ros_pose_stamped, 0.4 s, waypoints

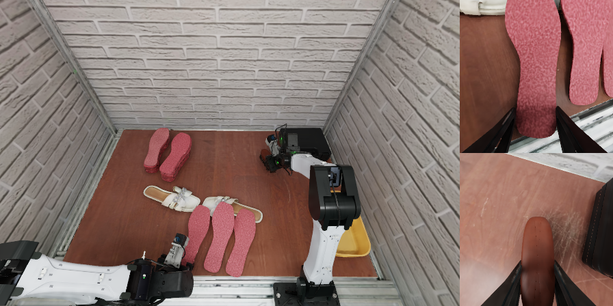R 511 -252 51, 57 23 -79, 38 -93 0, 43. L 89 94 29, 48 -23 -84, -30 -95 9, 57. Camera -52 -57 802, 63 -1 -78, 0 -100 1
right_pose: {position: {x: 0.5108, y: -0.2519, z: 0.0512}, orientation: {x: -0.928, y: -0.181, z: -0.319, w: 0.064}}
right_gripper: {position: 0.0426}
left_pose: {position: {x: 0.0893, y: 0.0938, z: 0.0288}, orientation: {x: 0.951, y: -0.133, z: 0.266, w: 0.086}}
left_gripper: {position: 0.0566}

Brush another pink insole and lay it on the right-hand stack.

right_pose: {position: {x: 0.5110, y: -0.2520, z: 0.0514}, orientation: {x: -0.928, y: -0.181, z: -0.319, w: 0.063}}
right_gripper: {position: 0.0283}
left_pose: {position: {x: 0.1173, y: 0.0942, z: 0.0914}, orientation: {x: 0.950, y: -0.135, z: 0.280, w: 0.026}}
left_gripper: {position: 0.0459}
